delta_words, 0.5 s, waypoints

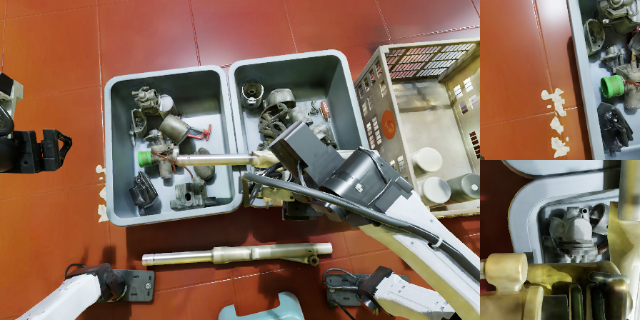R 89 586 109, -19 97 17, 1 -17 99, 74. L -359 488 171, 2 88 48, 100 -1 -3, 91. Camera 784, -1 96 27, 100 1 0

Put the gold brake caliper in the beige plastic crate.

R right 171 up 52 away 108 tipaway 11 cw 15 tipleft 3 close 41 L right 0 tipaway 0
